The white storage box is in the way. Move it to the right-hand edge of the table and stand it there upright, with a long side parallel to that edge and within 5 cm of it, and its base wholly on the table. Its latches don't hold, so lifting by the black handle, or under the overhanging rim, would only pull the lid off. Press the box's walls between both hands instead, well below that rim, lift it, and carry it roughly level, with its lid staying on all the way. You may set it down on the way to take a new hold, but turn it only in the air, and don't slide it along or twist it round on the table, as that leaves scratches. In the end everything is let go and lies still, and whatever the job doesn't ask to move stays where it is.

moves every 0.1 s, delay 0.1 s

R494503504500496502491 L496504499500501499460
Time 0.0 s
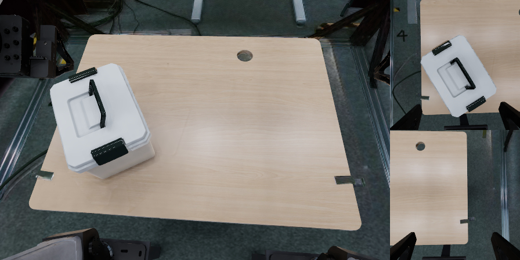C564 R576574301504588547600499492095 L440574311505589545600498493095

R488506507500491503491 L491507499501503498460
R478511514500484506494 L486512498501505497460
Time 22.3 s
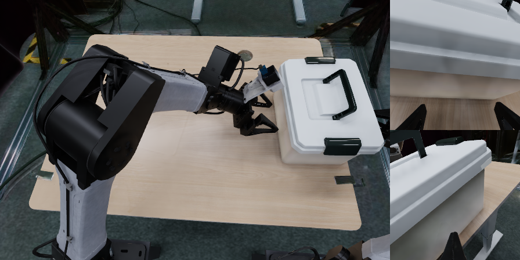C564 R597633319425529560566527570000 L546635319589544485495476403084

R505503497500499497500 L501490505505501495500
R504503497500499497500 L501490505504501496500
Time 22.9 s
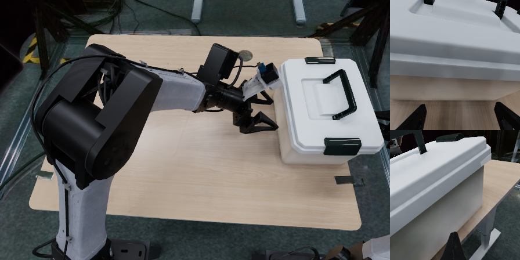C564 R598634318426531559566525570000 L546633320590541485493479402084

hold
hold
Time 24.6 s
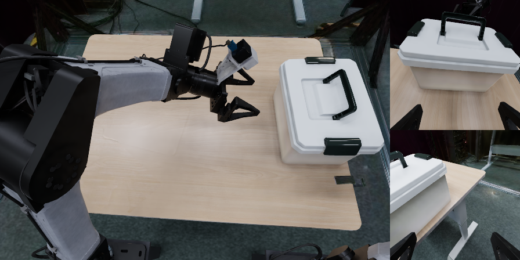C564 R621623318438535570578517560094 L532618323593536491497484401093

R497500501 L500511494495501502500
R498500501 L500509496496500502500
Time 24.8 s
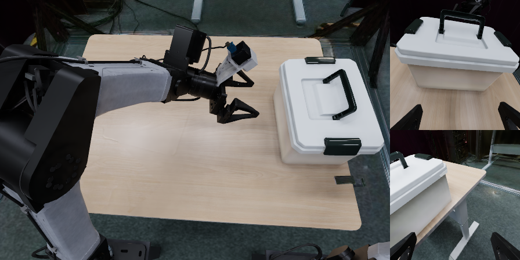C564 R621623318438534570578519560094 L532619322593536490497482402093

R498500501 L500507498
R498500501 L500506499
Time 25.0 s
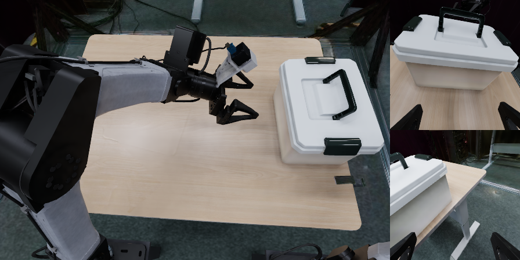C564 R621623318437534570578520560094 L532620322593536490497481402093

L501505499
L501505499
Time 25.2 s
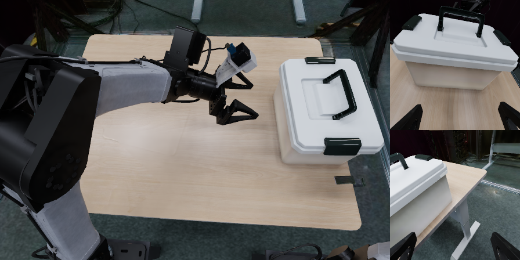C564 R621623318437534570578520560094 L532620322592537490497481402093

L501504499
L500502500
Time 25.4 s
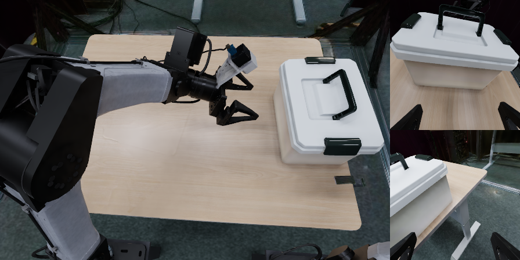C564 R620623318437534570577520560094 L532621321592537489496480402093

hold
hold
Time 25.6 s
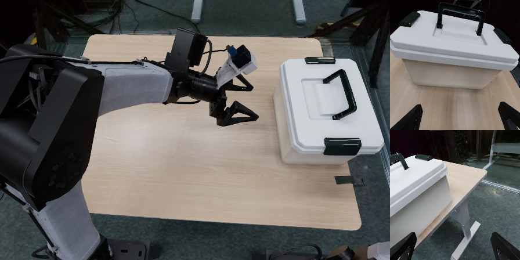C564 R620623318437534570577520560094 L532621321592537489496480402093

hold
hold
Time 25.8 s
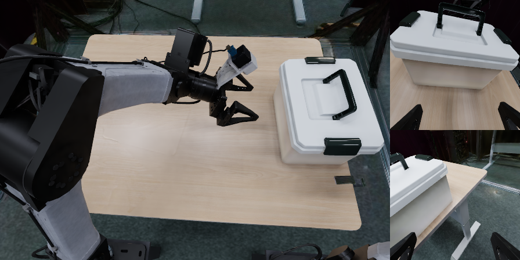C564 R620623318437534570577520560094 L532621321592537489496479402093

hold
hold
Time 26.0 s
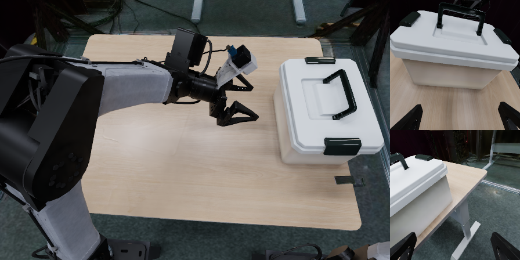C564 R620623318437534570577520560094 L532621321592537489496479402093

hold
hold
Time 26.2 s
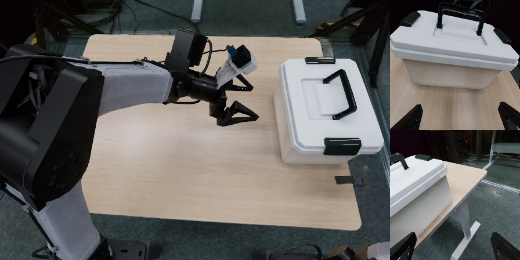C564 R620623318437534570577520560094 L532621321592537489496479402093

hold
hold
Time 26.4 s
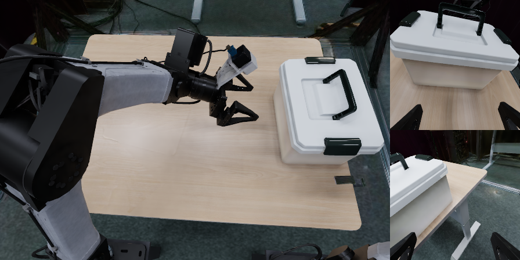C564 R620623318437534570577520560094 L532621321592537489496479402093

hold
hold
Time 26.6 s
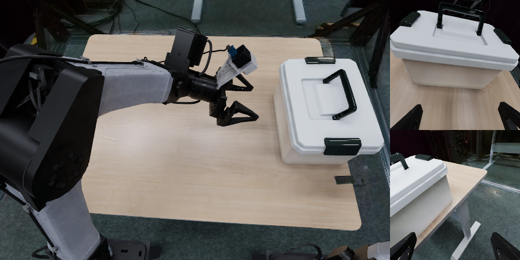C564 R620623318437534570577520560094 L532621321592537489496479402093

done
